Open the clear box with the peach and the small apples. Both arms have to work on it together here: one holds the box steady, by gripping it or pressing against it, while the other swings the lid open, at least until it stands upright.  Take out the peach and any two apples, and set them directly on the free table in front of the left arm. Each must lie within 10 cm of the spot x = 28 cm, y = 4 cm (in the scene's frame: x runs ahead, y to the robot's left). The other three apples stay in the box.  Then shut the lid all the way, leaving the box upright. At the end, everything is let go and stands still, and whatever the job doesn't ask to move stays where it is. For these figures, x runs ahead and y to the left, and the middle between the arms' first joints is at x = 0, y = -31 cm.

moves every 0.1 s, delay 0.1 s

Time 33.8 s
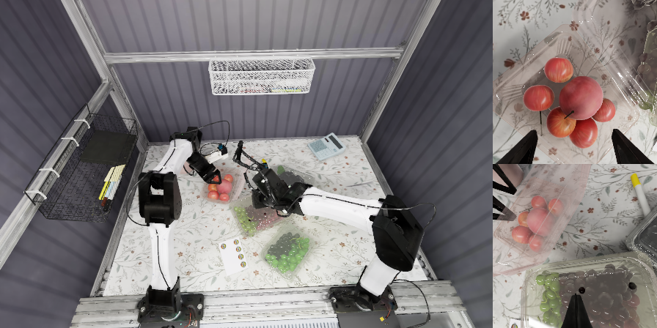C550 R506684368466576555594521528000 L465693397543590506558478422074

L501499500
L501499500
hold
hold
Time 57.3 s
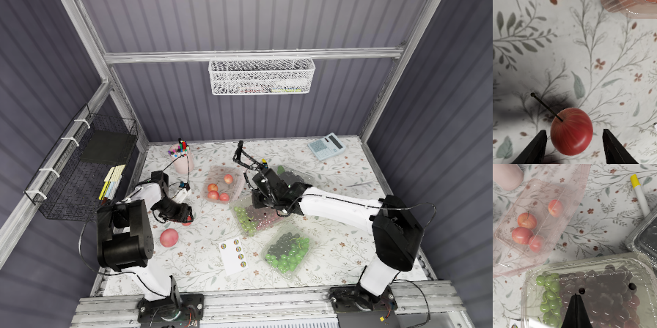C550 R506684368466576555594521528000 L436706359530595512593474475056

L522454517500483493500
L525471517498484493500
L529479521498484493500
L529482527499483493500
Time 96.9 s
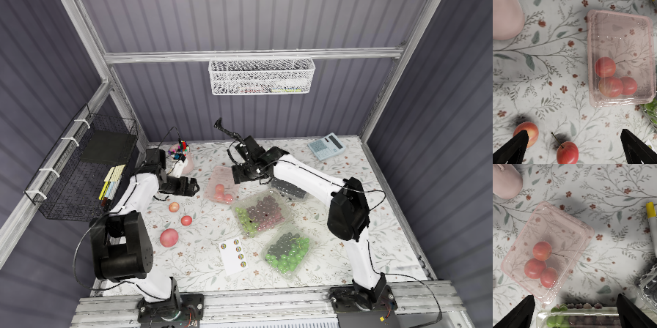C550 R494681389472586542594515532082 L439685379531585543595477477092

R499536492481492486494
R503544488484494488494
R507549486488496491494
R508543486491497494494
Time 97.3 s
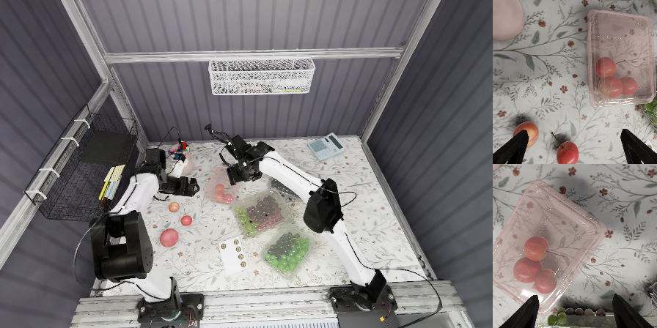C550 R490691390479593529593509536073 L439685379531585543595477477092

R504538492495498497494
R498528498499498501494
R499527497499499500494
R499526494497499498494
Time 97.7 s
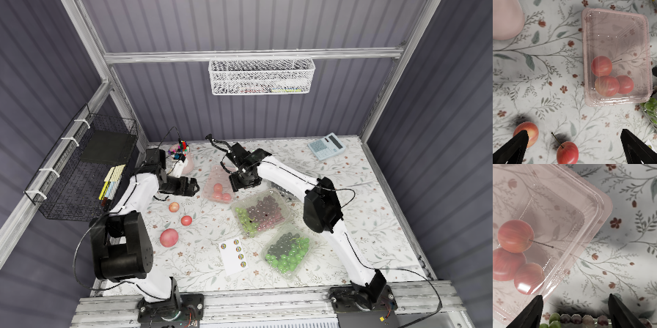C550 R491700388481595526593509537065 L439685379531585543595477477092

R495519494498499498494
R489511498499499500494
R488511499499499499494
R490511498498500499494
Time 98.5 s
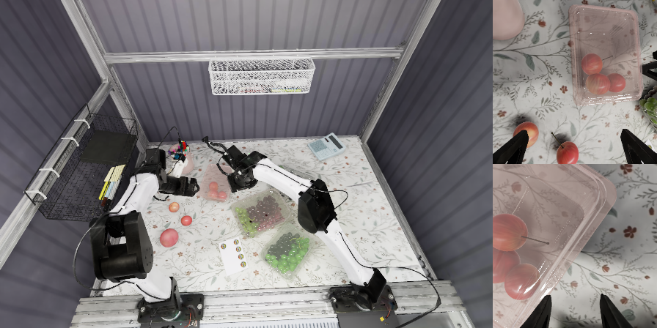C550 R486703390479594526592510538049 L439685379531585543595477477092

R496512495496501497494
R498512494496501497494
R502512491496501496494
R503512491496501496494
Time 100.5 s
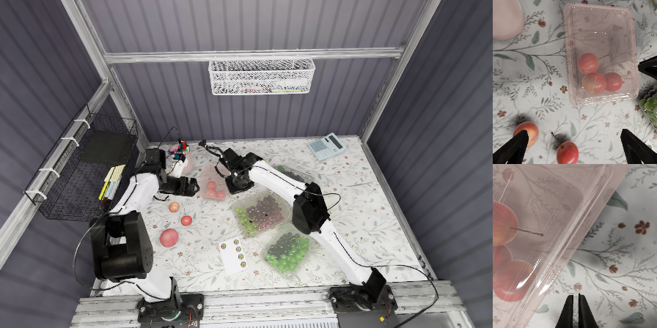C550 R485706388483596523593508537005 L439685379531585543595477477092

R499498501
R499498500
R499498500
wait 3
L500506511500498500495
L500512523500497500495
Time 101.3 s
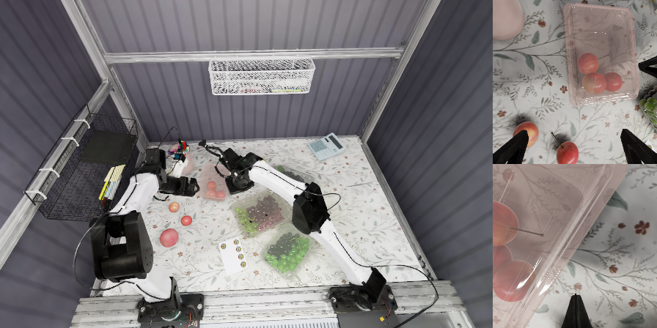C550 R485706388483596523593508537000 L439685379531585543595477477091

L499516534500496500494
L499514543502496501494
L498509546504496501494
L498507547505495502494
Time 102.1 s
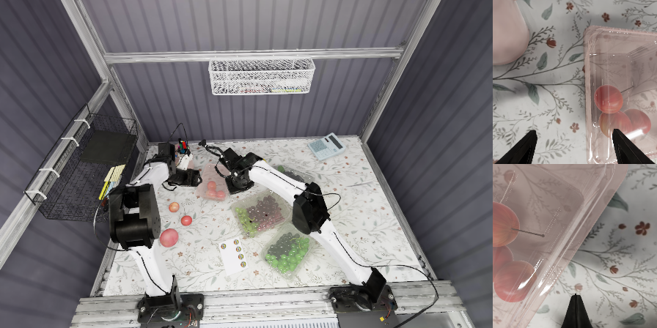C550 R485706388482596523593508537000 L439698397530586542595476483074

L499517512503498502494
L501524505500498502494
L503530499498498502494
L502531496496498503494
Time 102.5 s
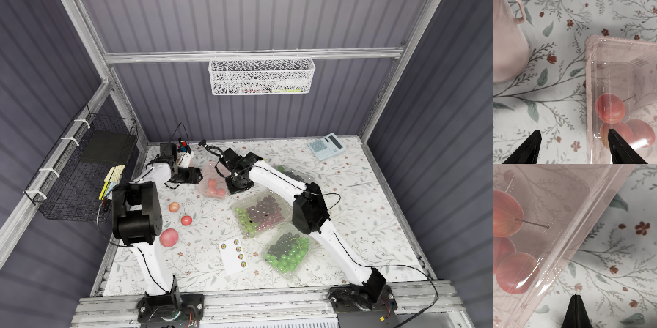C550 R485706388482596523593508537000 L441698402531582549595476481066

L503531492494498503494
L504531488492498504494
L505532485491498504494
L505532483490498504494
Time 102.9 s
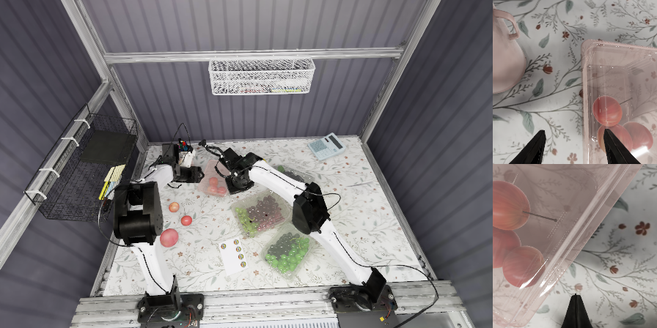C550 R485706388482596523593508537000 L443698405532579553595475480057

L505532482489497505494
L504532480488497505494
L504532478487498505494
L503533477487498505494
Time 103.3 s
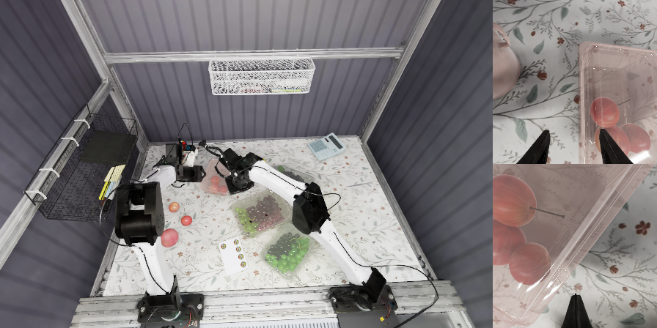C550 R485707388483596523593508537000 L445698406532577555595476479049

L502533476487498505494
L502533476487498505494
L501533476486498505494
L500534476486498505494
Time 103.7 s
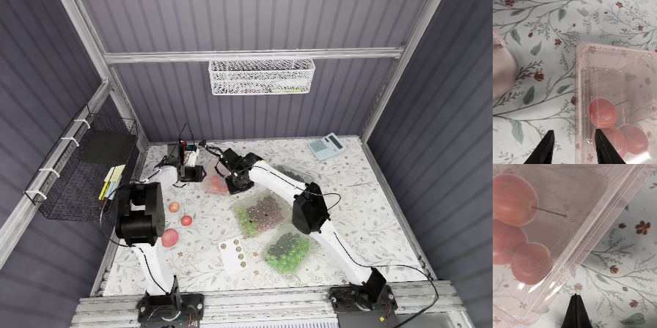C550 R485707388483596523593508537000 L447697406531577556595476480040

L499534476486498505494
L498534476486498505494
L497534476486498505494
L496534476486498505494
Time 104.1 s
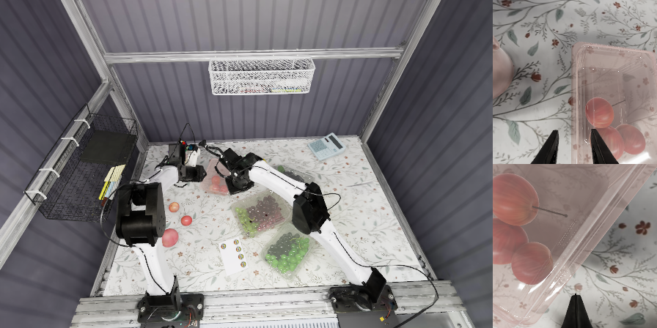C550 R485707388483596523593508537000 L448697406532577556595476479032

L495535476486498505494
L494535476486498505494
L494535477486498505494
L493535477486497505494
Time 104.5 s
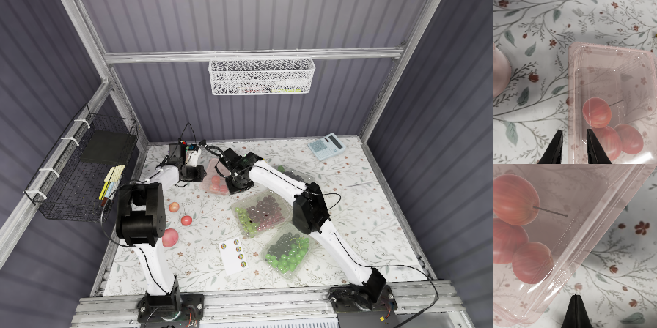C550 R485706388482596523593508537000 L449697406532577555595475479023

L492535477486497505494
L492536477486497506494
L492536477486497506494
L492536476486497506494
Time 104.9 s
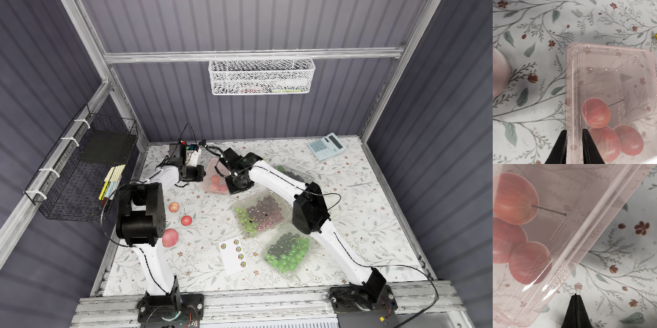C550 R485706388482596523593508537000 L449697406533576556594475478015

L492536476485497506495
L492536476485497506495
L492536476485497506495
L492536476485497506495
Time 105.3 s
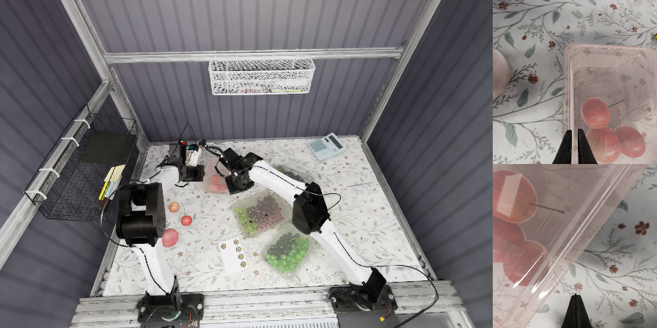C550 R485706388482596523593508537000 L449697406533576556594476478005

L492537475485497506500
L493537475485498505500
L495536474485498504500
L495536474485498504500
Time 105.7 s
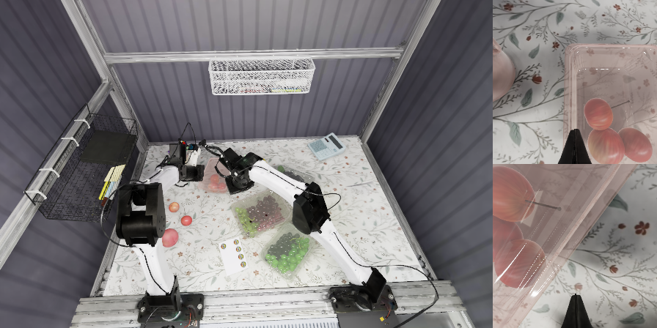C550 R485706388482596523593508537000 L448697406531577557595477479000

L496536474484498503500
L496536474484498503500
L496536474484499503500
L496536474484499503500
L498533471484498503500
L499529469484498503500
L500526467484498503500
L502524464484499503500
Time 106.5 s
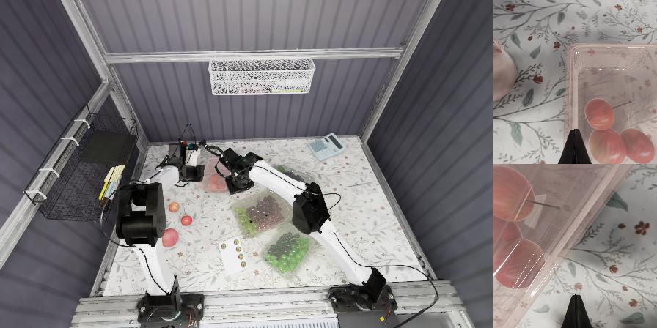C550 R485706388482596523593508537000 L448697406530577557595478480000

L504521463484499503500
L505517464485499503500
L504516466486499502500
L503514468488499502500
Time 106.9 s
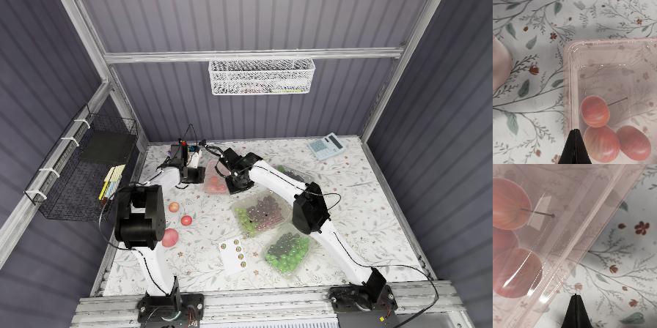C550 R485706388482596523593508537000 L449697402529579554596478480000

L502513471489498502500
L502511474490498502500
L502511479491498502500
L500511482492499502500
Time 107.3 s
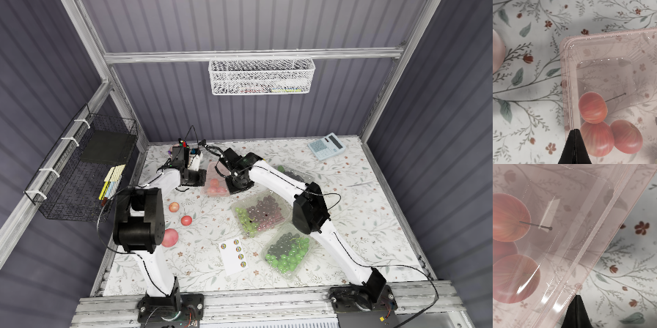C550 R485706388482596523593508537000 L450697399529581551596478481000

L499510484492499502500
L499510484492499502500
L499510484493499502500
L499510484493499502500
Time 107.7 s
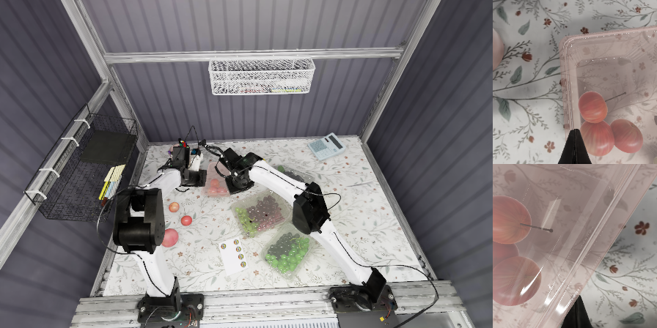C550 R485706388482596523593508537000 L451697398528581551596478482000

L499510486493499501500
L500508490495499501500
hold
L501496506
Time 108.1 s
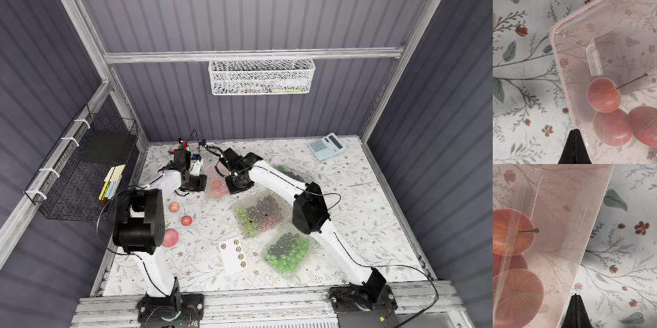C550 R485706388482596523593508537000 L450701392527586543596478485000

L501496506503500499500
L501496506503500499500
L501496506503501499500
L501496506503501499500
L501496506503501499500
L501496505
L501497504
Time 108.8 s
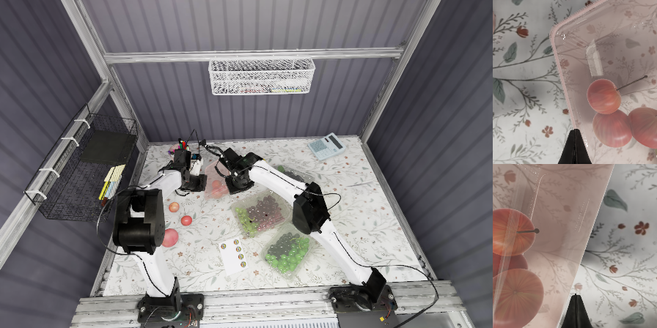C550 R485706388482596523593508537000 L450701393527586544596478485000

L500498503
L500498502
hold
hold
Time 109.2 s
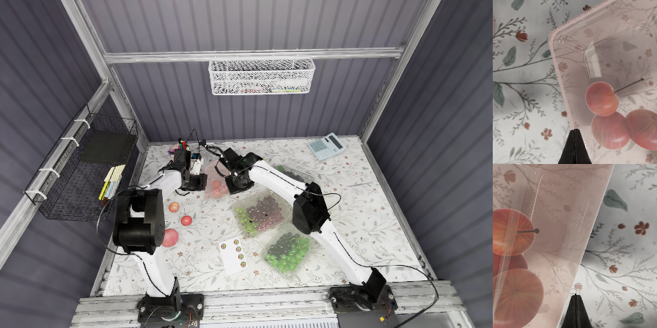C550 R485706388482596523593508537000 L451700393527585545596477484000

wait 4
R503500501
R506500501
R508500502
R508498503
R508496506
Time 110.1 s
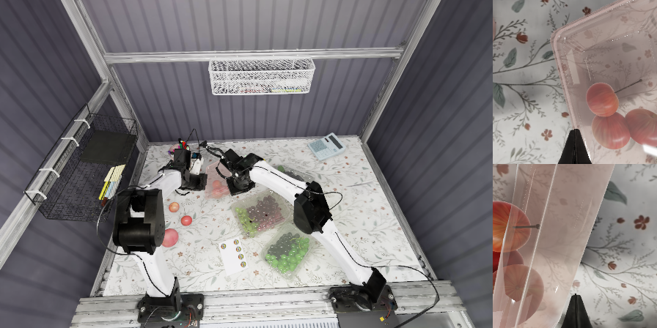C550 R487707387483596522593508536000 L451700394527585545596478484000

R508495507
R508494508503498501500
R508495508503498501500
R507495508502498501500
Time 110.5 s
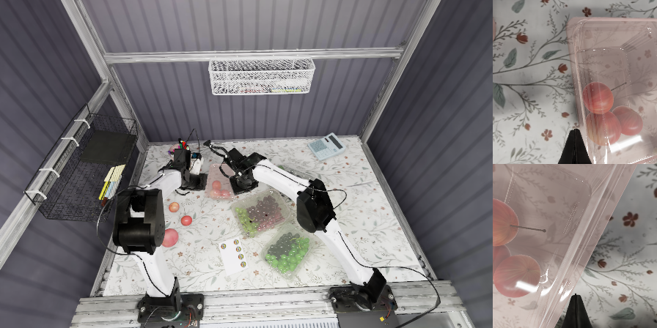C550 R490707388484596522593508536000 L451700394527585545596478484000

R507495509502498501500
R508496509
R509496508
R509496508
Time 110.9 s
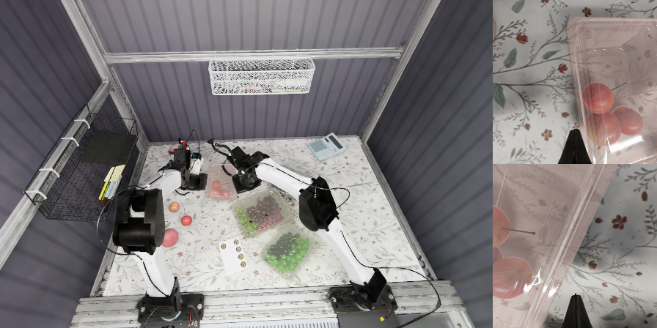C550 R492707390483596522593508536000 L451700394527585545596478484000

R508495508
R506496507
R505496507
R506496507
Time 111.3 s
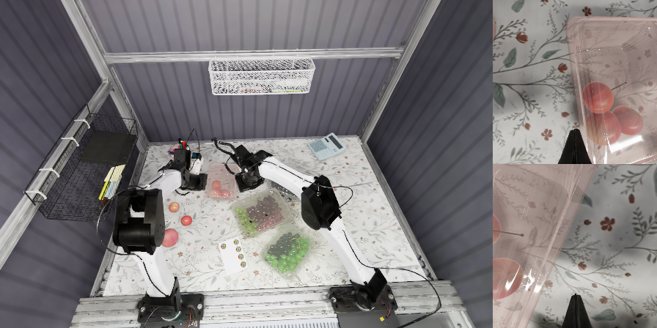C550 R495707392483596522593508536000 L451700394527585545596478484000

R505496507
R504496505
R502496504
R500496502
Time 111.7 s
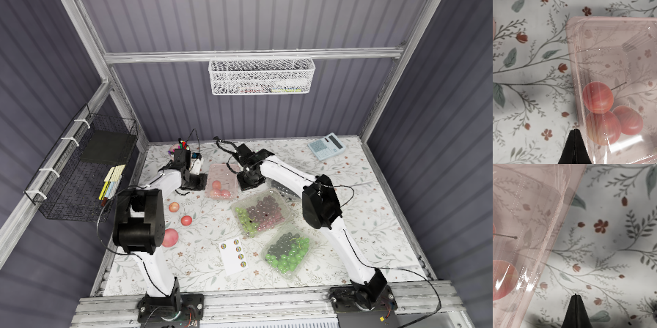C550 R496707393483596522593508536000 L451700394527585545596478484000

R500496502
R500496502
R500497502
R500498502
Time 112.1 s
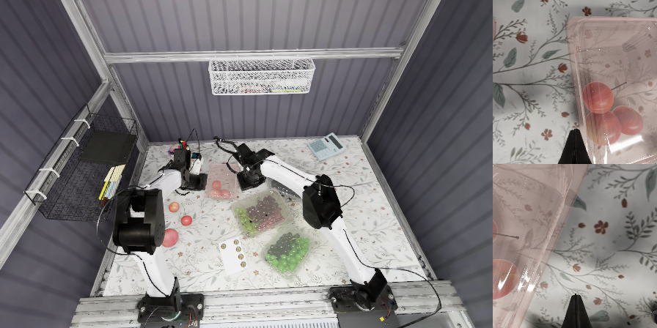C550 R496706393483596523593508537000 L451700394527585545596478484000

hold
hold
hold
hold
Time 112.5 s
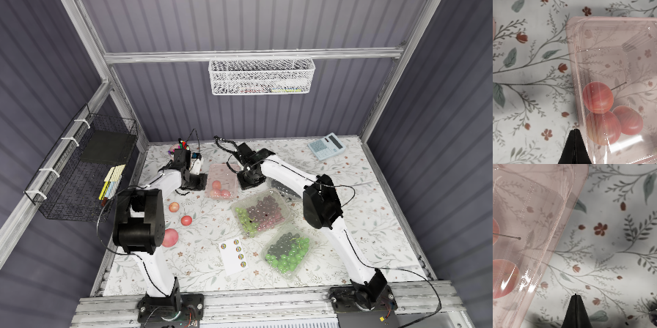C550 R496706393482596523592508538000 L451700394527585545596478484000

hold
R502494500 L497497499
R503487500501500500500 L493493498
R506472500503500502500 L490483494
R508457499505500503500 L487473491
R514443496507500505500 L483461486
R517438494509500506500 L481450482
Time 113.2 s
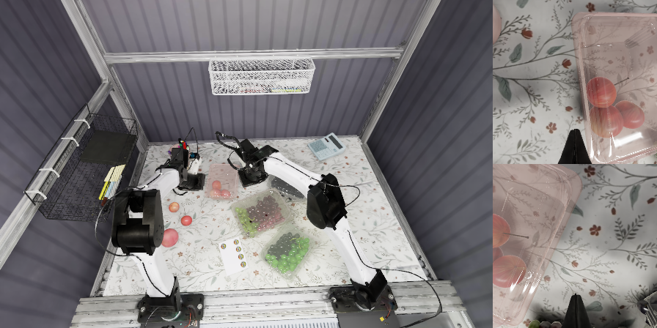C550 R498698394480594526592509538000 L448698392527586543596478485000

R523448491508500506500 L482454479
R524460493508500506500 L485464478
R522473494507500505500 L489477477
R514485497505500503500 L493485481
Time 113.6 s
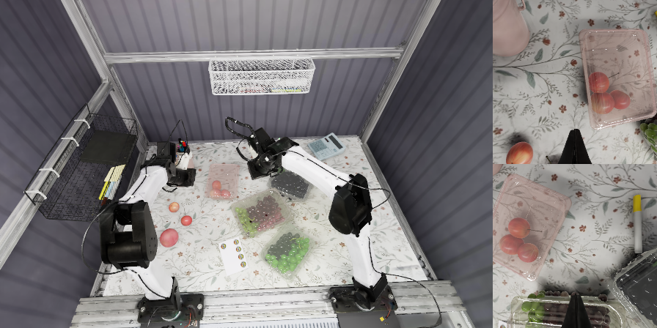C550 R506680390474590534592512538000 L442685388526585546596479485000

R511490499505499503540 L494487485499501499540
R509494499504499503540 L495488488500501499540
R511495498504499503540 L495488490501500499540
R509493500504500503540 L496487492502500499540
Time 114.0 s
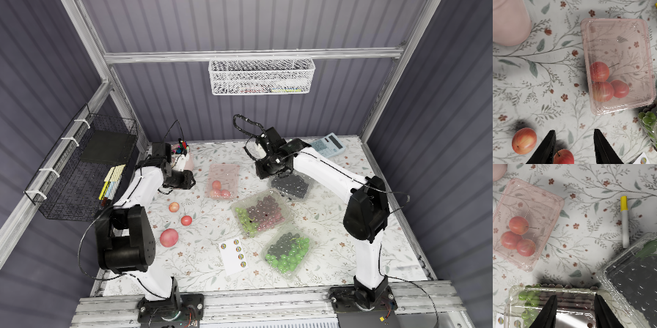C550 R512676389472588537591513538042 L440684384527586543596478485042

R506492501504499503540 L497488493502500499540
R504494501504499503528 L497489493502501499527
R504496501503499502512 L497491493502501499511
R504497500503500502500 L497491493
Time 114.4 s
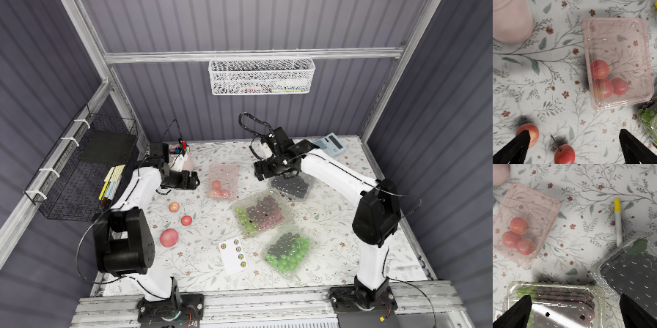C550 R515674388470586540591514539090 L439682383527586544596478485090

R504496501503500502500 L497490493
R502498501 L498492494
R500498502 L499493494
R498500503 L500494495
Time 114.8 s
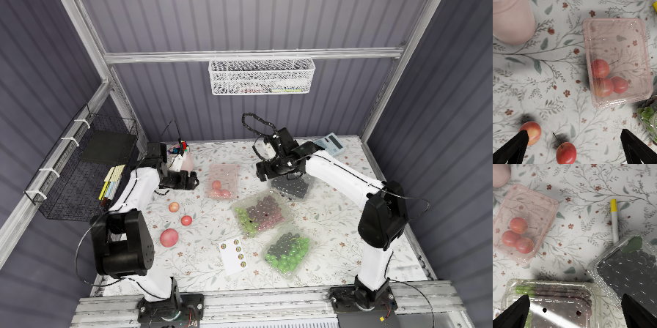C550 R517673387469585542591514539092 L439681382527586544596478484092

R498501502 L500494495
R498501502 L500494495
R498502502 L500494496
R498502501 L500496496
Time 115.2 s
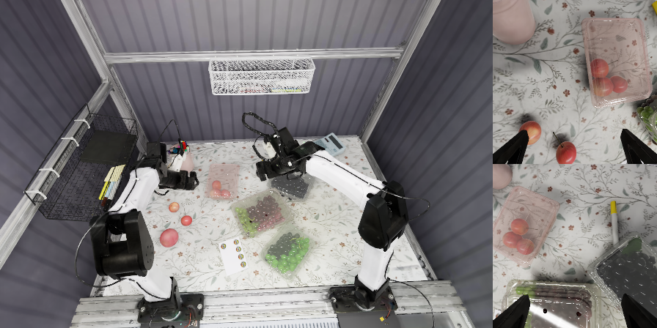C550 R517672388468585542591514539092 L439680382527585545596478484092

R499502501 L500500497
R499502500 L500503497
L500504497
L500503498
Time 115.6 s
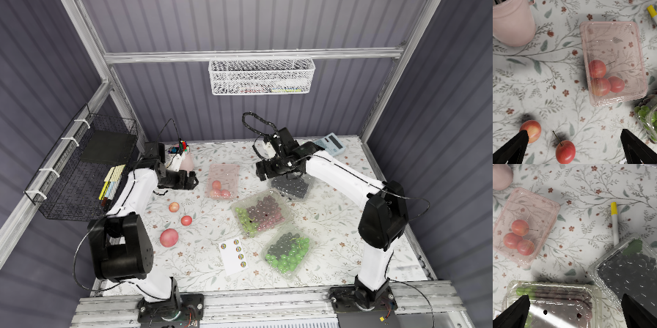C550 R516672388468585543591515539092 L439679381528585546596478483092

hold
hold
hold
hold
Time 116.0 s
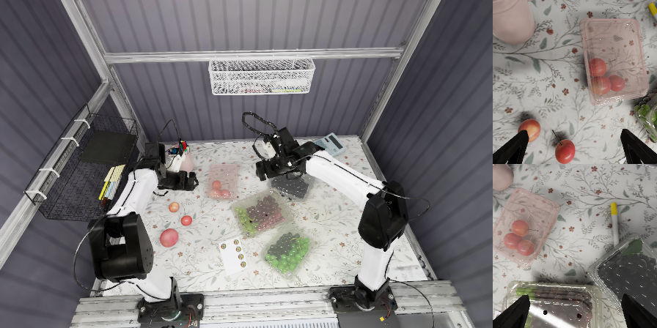C550 R516672388468584543591515539092 L439680381528585545596477483092

hold
hold
hold
hold
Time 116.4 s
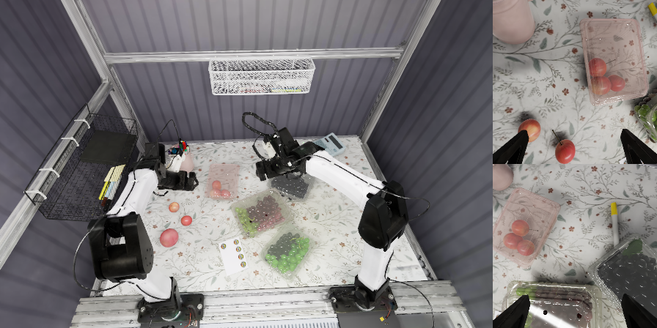C550 R516672388468584543591515539092 L439680381528585545596477484092

hold
hold
hold
hold
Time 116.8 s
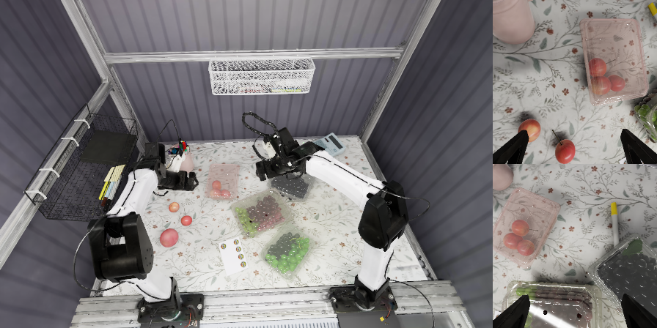C550 R516672388468584543591515539092 L439680381528585545596477484092

hold
hold
hold
hold
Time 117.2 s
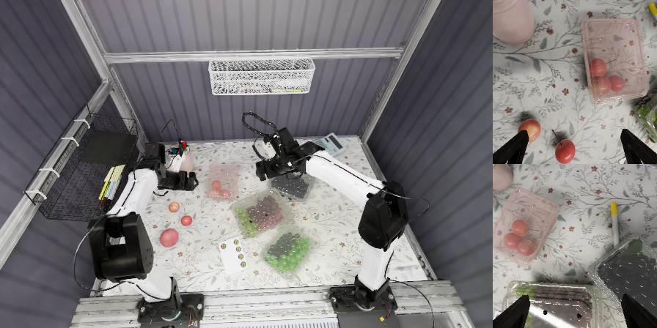C550 R516672388468584543591515539092 L439680381528585545596477484092

done
